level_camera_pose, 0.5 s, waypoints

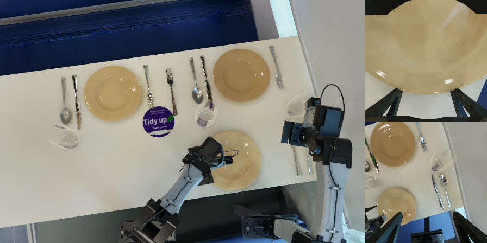R 377 972 147, 5 95 32, 99 0 -14, 92. L 79 1175 47, 15 99 3, 19 0 -98, 92. Camera 1196, 0 98 18, 100 0 0
R594743287505595532599500486092 L520794262515599503519500402092

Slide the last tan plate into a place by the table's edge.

L541794267516599506529501404092
